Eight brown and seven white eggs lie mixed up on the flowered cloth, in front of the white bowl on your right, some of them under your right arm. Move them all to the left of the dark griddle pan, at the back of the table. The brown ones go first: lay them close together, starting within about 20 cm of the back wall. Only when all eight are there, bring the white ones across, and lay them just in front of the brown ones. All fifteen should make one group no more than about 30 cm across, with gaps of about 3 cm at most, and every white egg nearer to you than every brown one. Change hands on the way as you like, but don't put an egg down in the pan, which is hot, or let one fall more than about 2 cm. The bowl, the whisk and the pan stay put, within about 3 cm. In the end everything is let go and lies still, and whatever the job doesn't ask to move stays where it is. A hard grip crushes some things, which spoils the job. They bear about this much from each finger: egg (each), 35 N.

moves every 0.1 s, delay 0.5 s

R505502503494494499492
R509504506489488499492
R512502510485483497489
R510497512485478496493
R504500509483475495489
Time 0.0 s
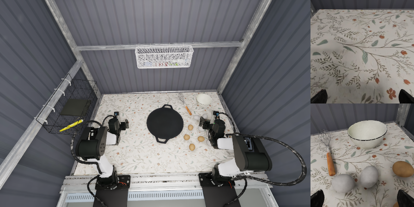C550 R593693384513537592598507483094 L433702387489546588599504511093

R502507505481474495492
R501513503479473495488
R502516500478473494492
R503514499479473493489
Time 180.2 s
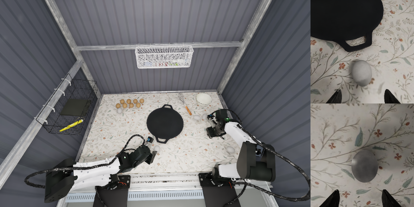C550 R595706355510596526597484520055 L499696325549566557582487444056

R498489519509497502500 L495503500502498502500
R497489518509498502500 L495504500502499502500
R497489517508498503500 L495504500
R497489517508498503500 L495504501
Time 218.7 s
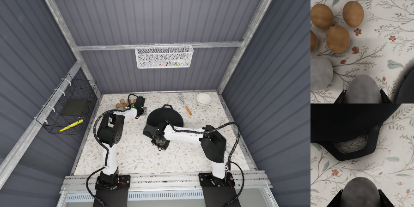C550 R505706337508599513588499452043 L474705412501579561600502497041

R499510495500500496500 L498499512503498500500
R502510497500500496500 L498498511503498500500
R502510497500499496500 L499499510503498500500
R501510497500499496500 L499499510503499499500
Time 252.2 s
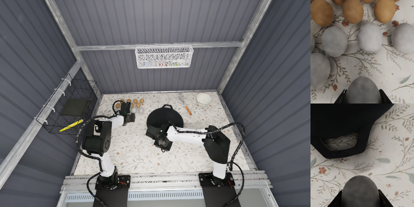C550 R508707335508599510591496459041 L452705398500579561600502498041

R490503505503503498500 L497500513503498500500
R495501507503503498500 L498497512504498500500
R498502507503502498500 L498495514505499500500
R498502507504502499500 L498495514505498500500
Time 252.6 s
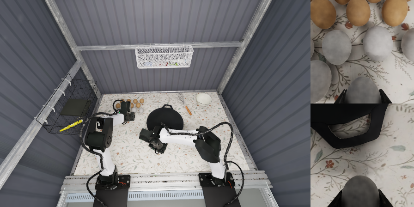C550 R502710333511599509589494455041 L450708401498581559600502500041

R497502508504501499500 L497496514505498500500
R496503508504501499500 L498496514505499500500
R496503508504501499500 L497497512504499500500
R496500508504501500500 L498497511504499500500
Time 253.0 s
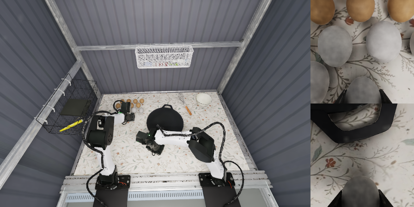C550 R499713332514599508588492454041 L449711402498582557600502500041

R495496508504501501500 L498497510504499500500
R495496508504501501500 L498497509504499500500
R495496508504501501500 L498496509504499500500
R495496508504501501500 L498497509504499500500
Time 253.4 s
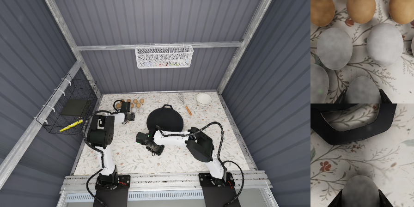C550 R500715332516598507588489453041 L449712403498582557600502500041

R495496507504501501500 L499497509504499500500
R496497506503501501500 L499497507503499500500
R498498504 L499497505
R499499502 L499497504
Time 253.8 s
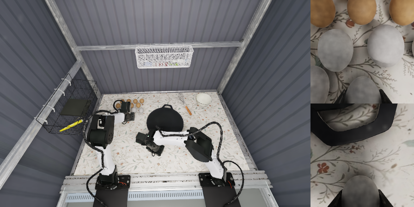C550 R500717332517598507588488453041 L449712403498582557600502501041

L499497503
L499497502
L499497502
L499497501
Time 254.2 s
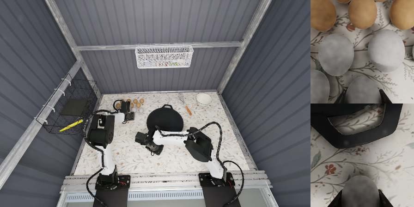C550 R499716333516598510587490452041 L449712405498581559600502501041

L500497501
L500498501
hold
L500498501
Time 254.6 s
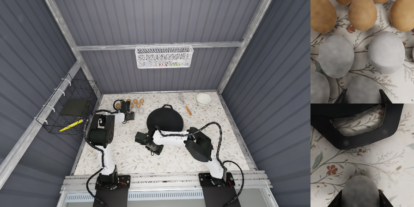C550 R499716334516598510587491452041 L449712405498580560600502501041

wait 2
R500500499500500500515 L501499500500500500514
R500500500500500500515 L501499500500500500509
R500500500500500500510
hold
L501501498
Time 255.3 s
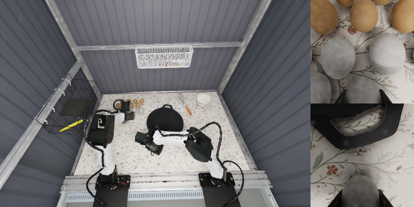C550 R499715334516598510587491452041 L448711406497580560600502501041

L501501498
L500501498
R500493498 L500492491
R500486497 L500484484
